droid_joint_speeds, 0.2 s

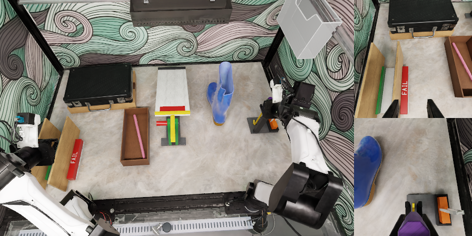R joints -25 71 52 -30 -17 -18, 328 -398 177, 69 1 -72, 0 -100 -1, 20. L joints 51 41 62 -77 36 42, 168 357 270, 74 -1 -67, -2 -100 -1, 33. Camera -124 -23 853, 52 -2 -85, -5 -100 -1

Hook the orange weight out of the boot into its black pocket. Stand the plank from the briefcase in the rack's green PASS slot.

[0.01, 0.00, -0.02, 0.02, 0.00, 0.00, 1.00, 0.00, 0.00, 0.00, 0.00, 0.00, 0.00, 0.65]
